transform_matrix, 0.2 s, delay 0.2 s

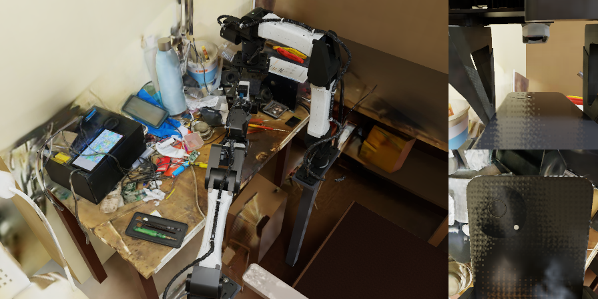R 316 -352 211, 10 -24 -96, -91 -42 2, 75. L 317 -326 184, 41 -83 37, -90 -44 0, 70. Camera -270 593 1040, 40 -54 -74, -80 -60 0
right matrix: 0.414 -0.905 0.097 0.316 -0.872 -0.425 -0.244 -0.352 0.262 0.016 -0.965 0.211; gripper: 0.075
left matrix: -0.162 -0.900 0.406 0.317 0.335 -0.437 -0.835 -0.326 0.928 0.001 0.372 0.184; gripper: 0.070

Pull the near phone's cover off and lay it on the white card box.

right matrix: 0.417 -0.903 0.103 0.316 -0.872 -0.429 -0.235 -0.351 0.257 0.008 -0.967 0.210; gripper: 0.034
left matrix: -0.168 -0.905 0.390 0.302 0.357 -0.425 -0.832 -0.330 0.919 0.000 0.395 0.195
